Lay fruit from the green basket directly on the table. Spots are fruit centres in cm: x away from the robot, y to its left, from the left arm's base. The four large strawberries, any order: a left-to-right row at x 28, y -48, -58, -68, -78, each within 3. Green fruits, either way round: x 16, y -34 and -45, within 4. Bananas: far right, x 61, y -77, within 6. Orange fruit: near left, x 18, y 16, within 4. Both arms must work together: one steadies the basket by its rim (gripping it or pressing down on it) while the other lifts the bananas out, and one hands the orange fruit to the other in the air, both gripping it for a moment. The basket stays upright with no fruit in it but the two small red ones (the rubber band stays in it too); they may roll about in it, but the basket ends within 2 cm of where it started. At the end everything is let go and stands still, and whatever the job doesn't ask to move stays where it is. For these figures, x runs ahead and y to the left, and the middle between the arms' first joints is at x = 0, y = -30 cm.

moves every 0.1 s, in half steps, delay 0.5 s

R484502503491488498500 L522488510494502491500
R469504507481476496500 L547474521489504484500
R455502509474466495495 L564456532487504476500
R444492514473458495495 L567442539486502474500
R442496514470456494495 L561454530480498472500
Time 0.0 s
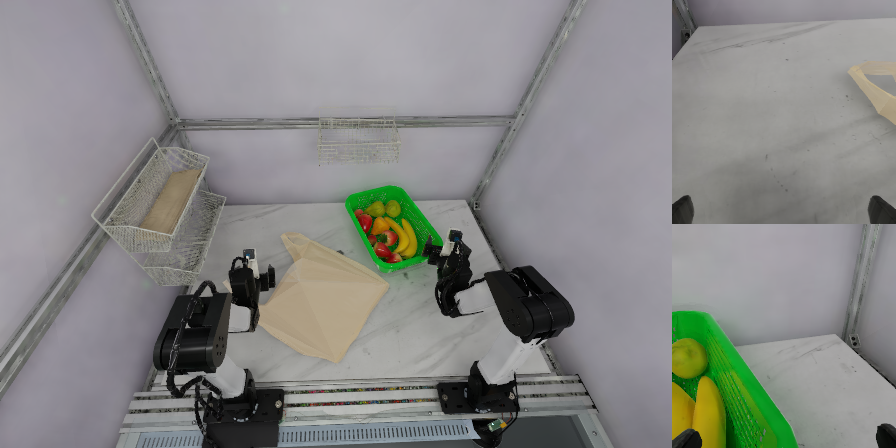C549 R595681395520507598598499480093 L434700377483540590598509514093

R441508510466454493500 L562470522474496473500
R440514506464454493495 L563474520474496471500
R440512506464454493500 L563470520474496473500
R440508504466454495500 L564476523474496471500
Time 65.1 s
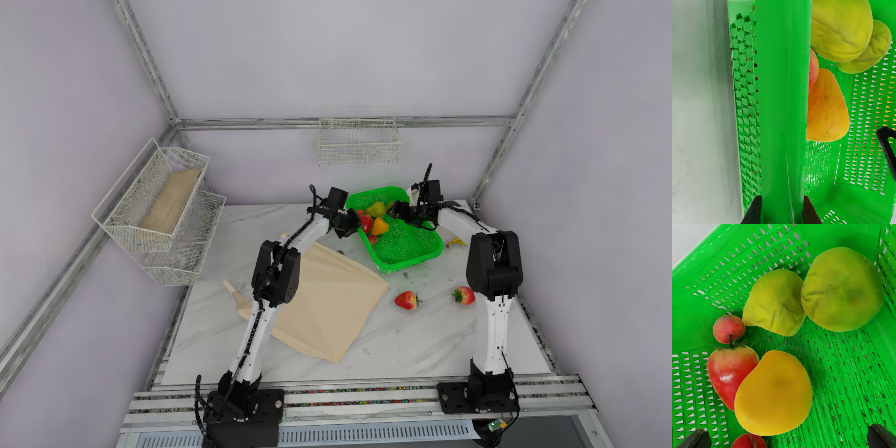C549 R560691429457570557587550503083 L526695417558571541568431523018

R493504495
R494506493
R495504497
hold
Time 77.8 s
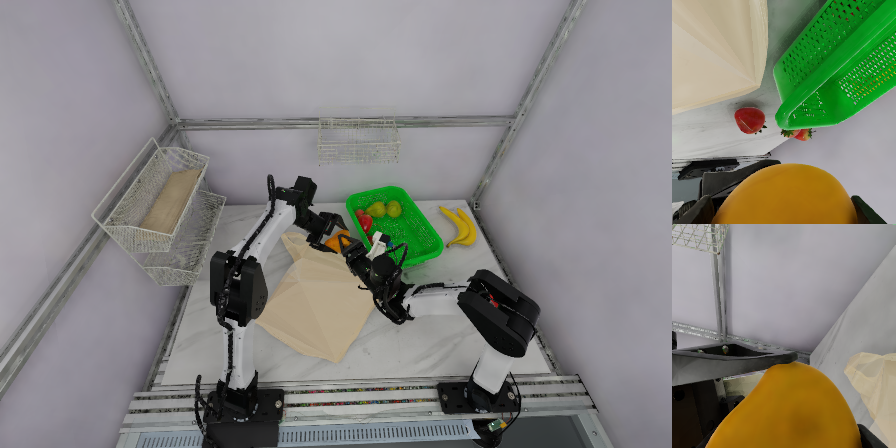C549 R507666378446502584523597512065 L509669379569572503542456579072

L501498496
L501500496
L501500496
L501500496
L504500497
L504500497
hold
R500500502500500500524
R500500502500500500524
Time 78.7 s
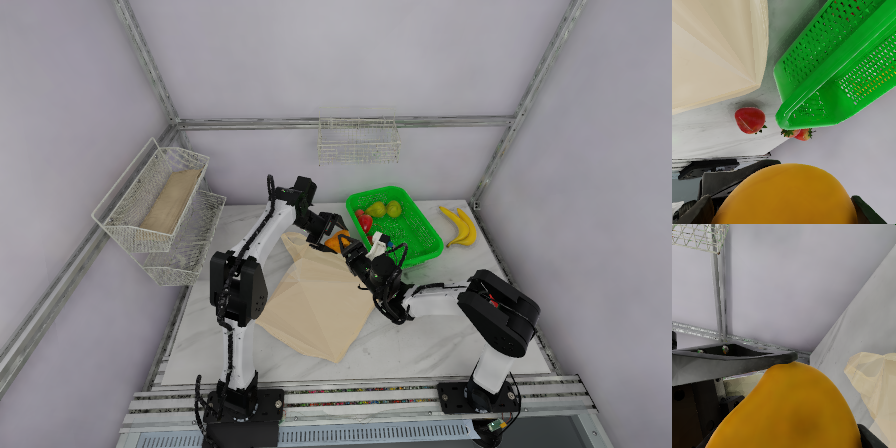C549 R507666378446502584523597512065 L509669379569572503542456579072

R500500500500500500515
L495500517507498503500
L492502522509498502500
L494502520509498502500
R505500485 L496502519509498502500
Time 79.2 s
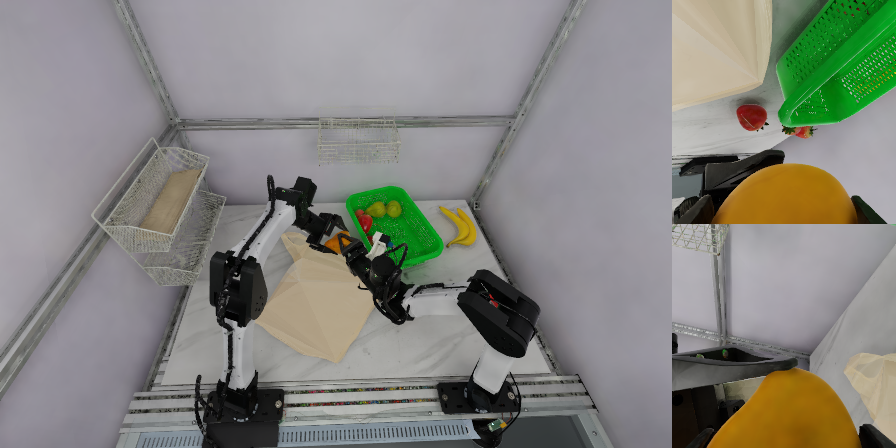C549 R508666378446502584523597512081 L509669377570572501542458580072

R513500473 L497502517507498503500
R531500451 L484494511505498505500
R542488438 L473484508503498505500
R553488458501496496500 L453476498504498507500
R555496489497492486500 L432472488504498511500
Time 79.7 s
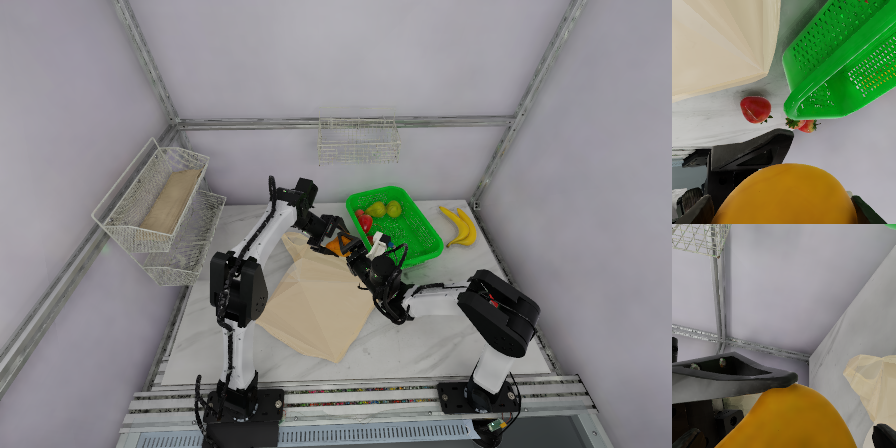C549 R508666378447502585523597512088 L510668376571571499542459581072

R547508529495490477500 L418488468502496518500
R538516555494486473500 L420498449503498524500
R521520561492482469495 L425514434502500528500
R507512564492478471495 L427530431499500533500
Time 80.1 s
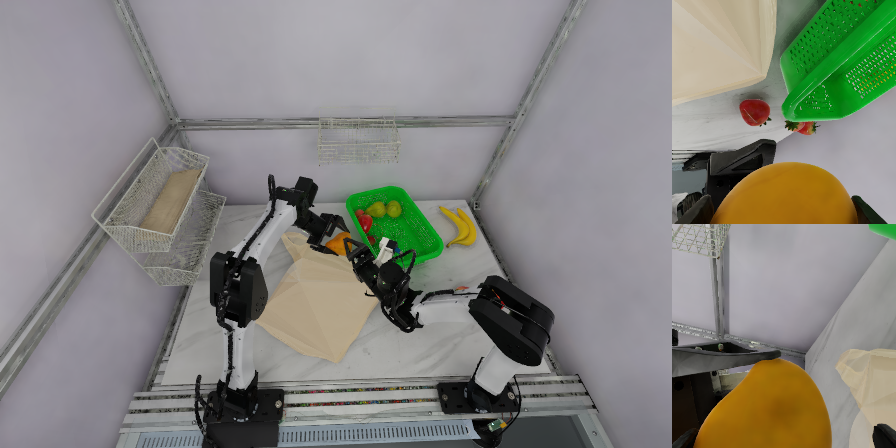C549 R514665371446502584523597512089 L509667377569572501543458580072

R501514565492476471500 L423540436499498535500
R503526565490474469500 L422544441499498535500
R505534564489474468500 L420544441499496535500
R505532562489476468500 L421540443501498535500
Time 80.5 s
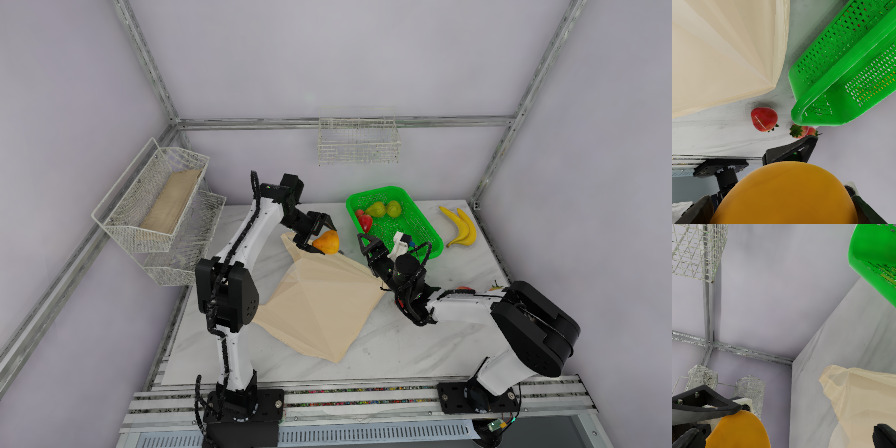C549 R525666380448510585533594509087 L497664372563577505544459579072

R505536562489476468495 L421540443501498535500
R506540560490476469495 L421540445501498536500
R510550559490476469500 L421540445501496536500
R509558555490478469500 L421540445501496536500
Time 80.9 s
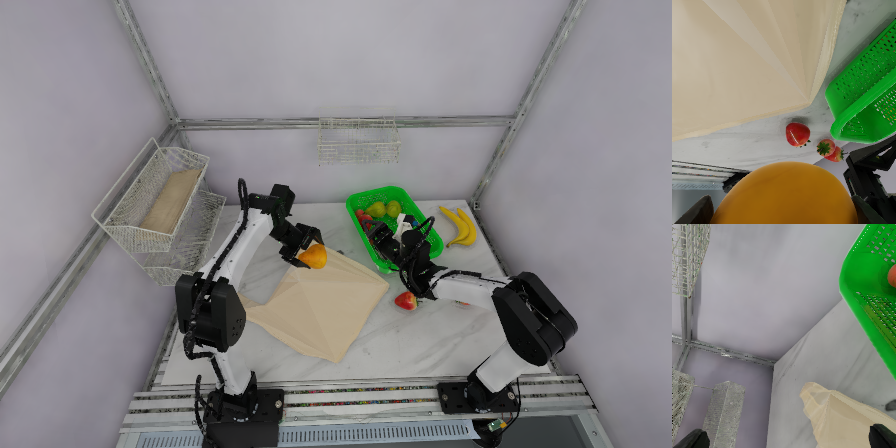C549 R529666393445519581544589509085 L487668362551586506549465580072

R509560553490478469500 L419540445501496536500
R509560553490478471500 L419540445499498537500
R511558555490478471495 L419542445499498537500
R514558556490480473495 L419542445499498537500
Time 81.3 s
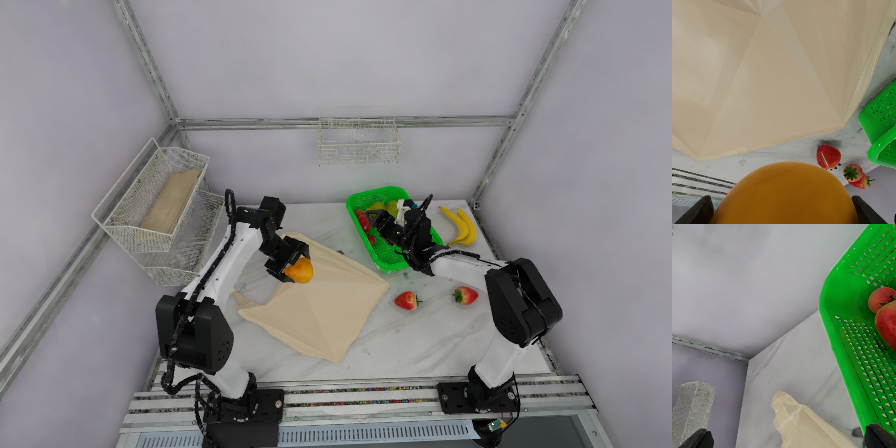C549 R533669406443530577556583509080 L477673353537593509553471580072

R513558554490480473500 L419542443499496537500
R513560552490480473500 L417540444499496537500
R513562552488480472500 L417540444498498537500
R515564552488480472500 L417540444498498539500
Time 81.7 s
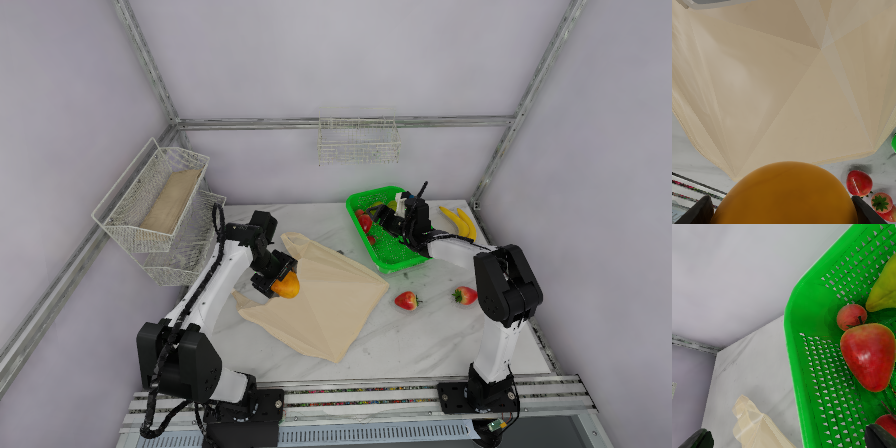C549 R537677417443541572566574510078 L466677344523597511555477581072

R514562546488480474500 L417540444496498540500
R514562538487482476500 L417538444496498540500
R507548515489484484500 L413536446496496540500
R499534496488488490500 L412538449496498542500
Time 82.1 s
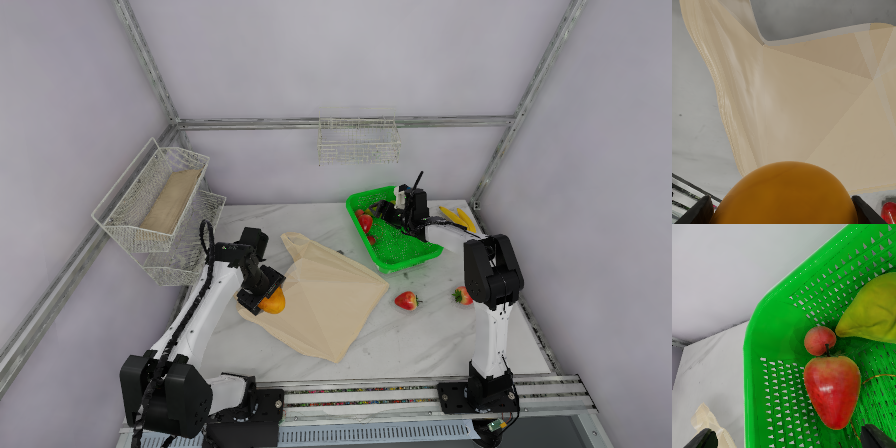C549 R541683428445549568574566512076 L457681336510598514555483581072

R493522485491490496500 L406538458496498542500
R487510488494492499500 L402538469494498542500
R488508492496492501500 L397536485494498542500
R487506495496494503500 L397534497494500542500
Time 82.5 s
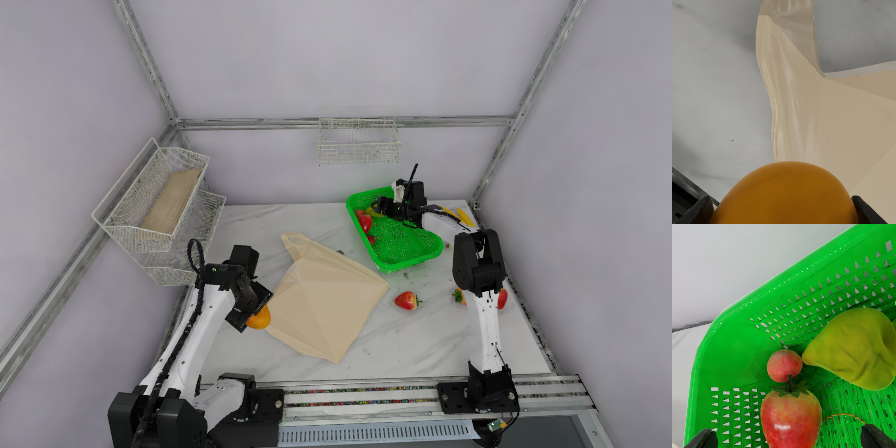C549 R545691439449558563582556515076 L446686326494598516555490583072

R489506496496494503500 L396532503494502542500
R491508496 L397530507496504542500
R495508497 L396530509496502542500
R497504496 L396530509496502542500
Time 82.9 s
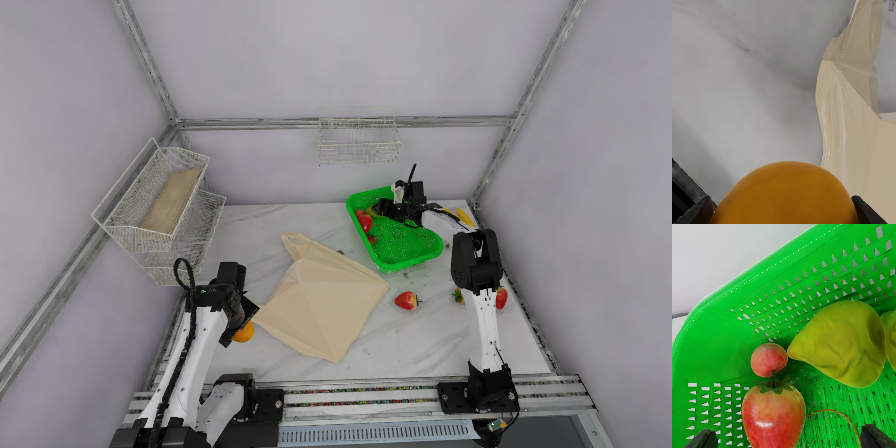C549 R545693438449561561583554516076 L433691321478596517553497585072

L402532512496502540500
L413532512498502537500
L427526511496502531500
L443526510497502527500
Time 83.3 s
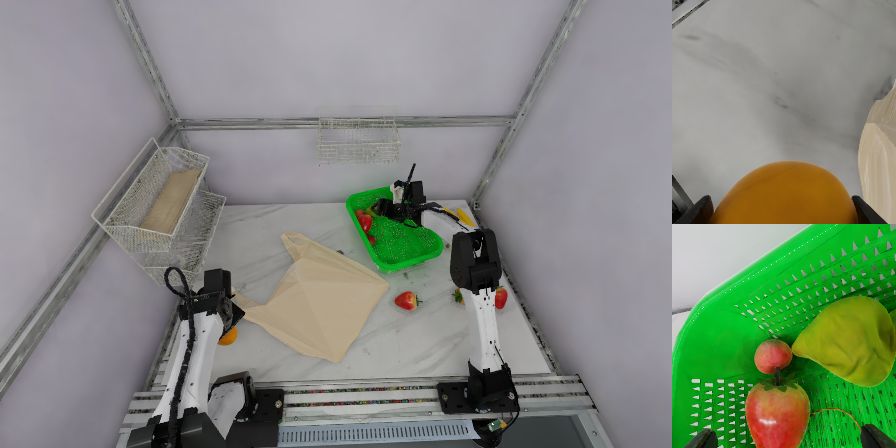C549 R544693437447561559582555517076 L419696321463591517551505586072

L455524507498502521500
L465528501497500517500
L469524498495498515500
L473522497495498513500
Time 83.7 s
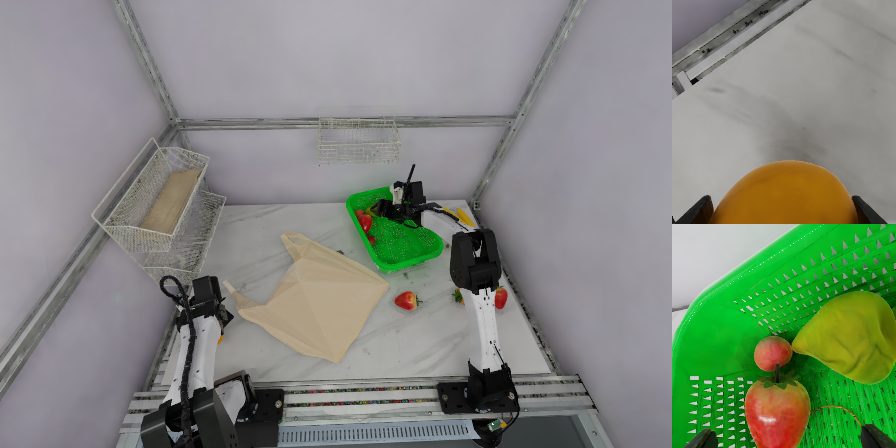C549 R544694437447561558582555517076 L408702322452586517550511586072

L474520495495496513500
L478522492494496511500
L481522490494496511500
L481520490494496509500
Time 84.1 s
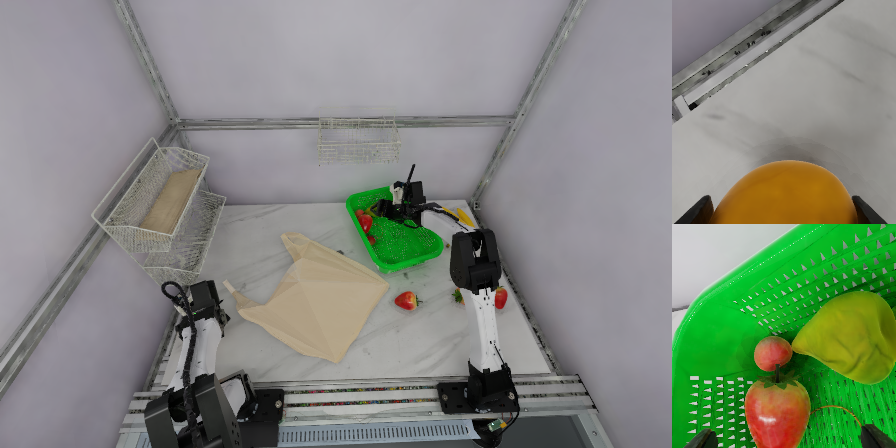C549 R544694437447561558582555517076 L404706324448583519551513585072

L483514487494496509521
L483510487493496508521
L485508487493496508513
L487510484491496508500
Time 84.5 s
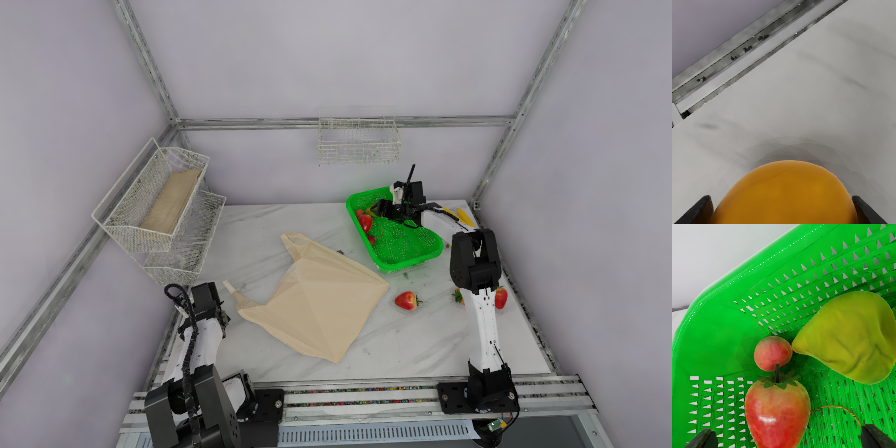C549 R544694437447561558582555517076 L403708324446582520551513585072

L489510486491496506500
L489510484491496506500
L491508486493496506500
L492504489495498505500
